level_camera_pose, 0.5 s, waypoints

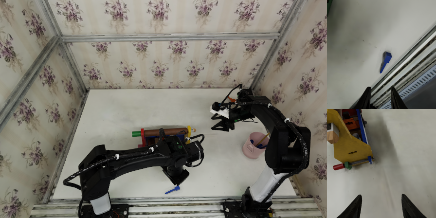R 252 723 515, -71 70 13, 19 0 98, 58. L 47 763 260, 3 100 -2, 65 -4 -76, 30. Camera 875, 0 77 64, 100 0 0
R563681379429570513519500598058 L512691315503600498565496424030

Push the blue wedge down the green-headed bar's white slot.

R563681379429570513519500598059 L520701312483598494536500407029
